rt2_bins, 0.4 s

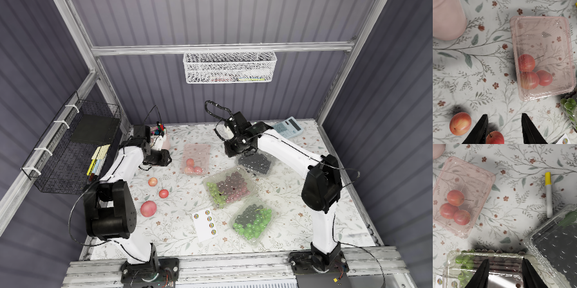R 412 -13 169, 39 27 -88, 36 -93 -12, 39. L 398 274 139, 42 -28 -87, -21 -96 21, 38. Camera -127 64 870, 64 -2 -77, -4 -100 -1

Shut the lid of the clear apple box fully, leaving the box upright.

0 125 118 134 132 123 128 0 124 131 131 128 127 128 0
